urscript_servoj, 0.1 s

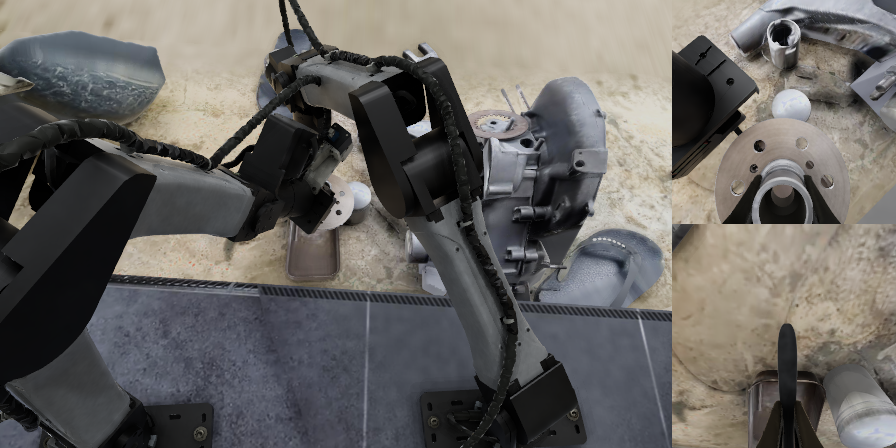R joints 27 153 118 -57 -1 26, 426 -4 77, -3 0 -100, 3 -100 0, 10. L joints -34 108 46 9 7 9, 335 -15 161, 43 -43 -79, -71 -71 0, 30. Camera 5 -4 775, 41 -5 -91, -5 -100 3
servoj([0.4770, 2.6667, 2.0572, -0.9941, -0.0136, 0.4524]) # right
rq_move(227) # right
servoj([-0.5848, 1.8795, 0.8017, 0.1523, 0.1256, 0.1631]) # left
rq_move(174) # left

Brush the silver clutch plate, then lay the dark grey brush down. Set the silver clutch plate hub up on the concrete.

servoj([0.4760, 2.6728, 2.0583, -0.9935, -0.0118, 0.4529]) # right
rq_move(255) # right
servoj([-0.5856, 1.8779, 0.7994, 0.1510, 0.1237, 0.1659]) # left
rq_move(255) # left
